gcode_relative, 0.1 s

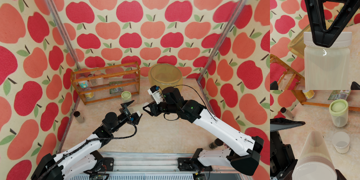R 237 -3 303, 40 68 -61, 63 -69 -35, 54. L 250 62 264, 67 -74 -3, -56 -49 -66, 96. Camera -134 72 883, 65 0 -76, 0 -100 0

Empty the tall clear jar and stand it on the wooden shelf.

T1 G91 G1 X0.0 Y0.0 Z0.0 A0.0 B0.0 C0.0 S38.6
T2 G91 G1 X1.7 Y-2.2 Z-0.9
